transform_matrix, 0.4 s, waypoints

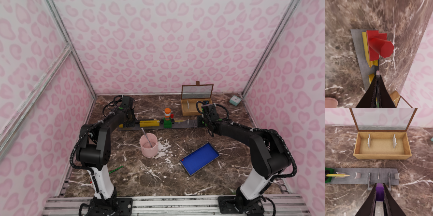R 437 -186 95, 68 2 -73, 2 -100 -1, 14. L 449 250 77, 46 3 -89, 89 2 46, 5. Camera -117 58 883, 63 0 -77, -1 -100 -1
right matrix: 0.731 0.020 0.682 0.437 0.009 -1.000 0.019 -0.186 0.682 -0.008 -0.731 0.095; gripper: 0.014
left matrix: -0.032 0.886 0.463 0.449 0.999 0.022 0.027 0.250 0.014 0.463 -0.886 0.077; gripper: 0.005

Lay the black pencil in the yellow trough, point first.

right matrix: 0.729 0.030 0.684 0.437 0.011 -0.999 0.031 -0.186 0.685 -0.015 -0.729 0.095; gripper: 0.000
left matrix: -0.025 0.882 0.470 0.449 1.000 0.021 0.012 0.249 0.001 0.470 -0.883 0.074; gripper: 0.000
